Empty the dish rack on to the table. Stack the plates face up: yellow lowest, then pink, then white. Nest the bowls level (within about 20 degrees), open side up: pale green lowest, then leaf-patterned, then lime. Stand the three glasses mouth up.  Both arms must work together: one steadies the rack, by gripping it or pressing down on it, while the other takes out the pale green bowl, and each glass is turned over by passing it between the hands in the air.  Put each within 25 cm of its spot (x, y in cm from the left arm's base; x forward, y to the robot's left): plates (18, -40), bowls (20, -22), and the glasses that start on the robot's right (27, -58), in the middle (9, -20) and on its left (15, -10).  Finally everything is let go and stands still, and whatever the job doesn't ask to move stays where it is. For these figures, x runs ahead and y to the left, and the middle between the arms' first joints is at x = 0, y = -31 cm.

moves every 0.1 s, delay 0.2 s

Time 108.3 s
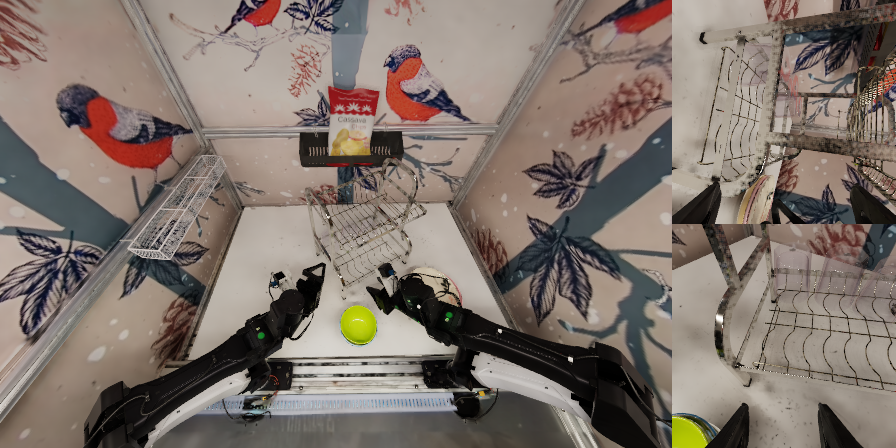C550 R534665324443545568579507561050 L491650319541531586521405524090

R521475551522503513506 L516496478504495510500
R520481555521502508500 L509494485505494506500
R518484556521501505500 L504491490505494503500
R511484554519499502500 L497489498503493499500
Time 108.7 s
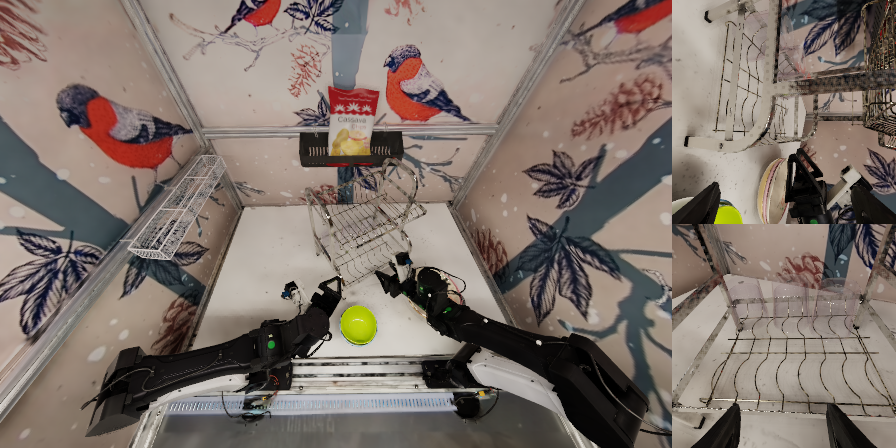C550 R546668343448531580585509552059 L501651309540535585535409521090

R503479553519498501500 L496491502502494499500
R493469544519497502500 L495493503501495499500
R490469533517497502500 L496495502501496499500
R491473518513497501500 L497495502501497499500
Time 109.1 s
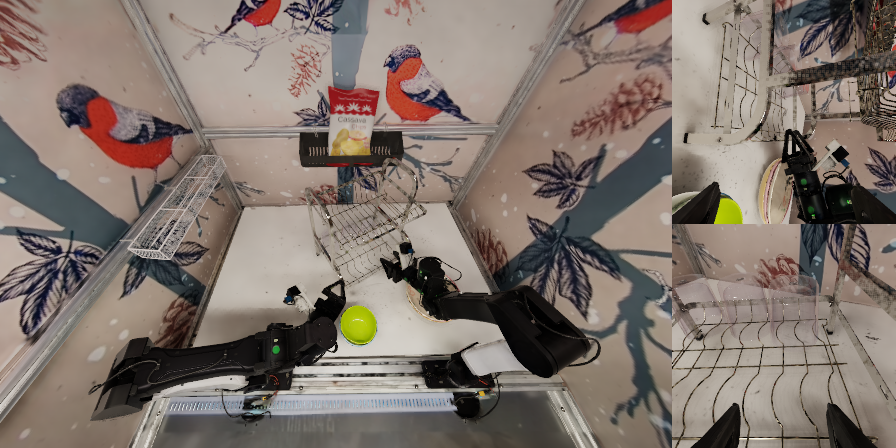C550 R550672356450527582586506550059 L500650309537533587534408521090

R494477511510498501500 L498495501
R496479508508498500500 L499495501
R496481507508498500500 L499496501
R496482507507499500500 L499499500
